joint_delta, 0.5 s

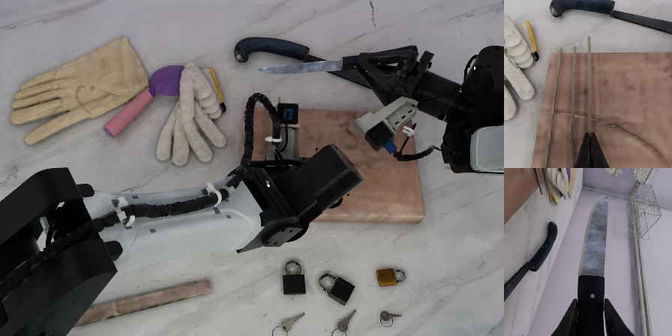R joints -4 117 52 59 -60 -107, 466 -189 135, 55 83 -7, -12 17 98, 26. L joints -59 118 78 -18 -39 -45, 333 -56 63, 74 -3 -67, -5 -100 -1, 2. Camera -1 1 723, 44 -2 -90, -1 -100 2

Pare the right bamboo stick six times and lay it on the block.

R500500500500500500474 L496528489544475494498
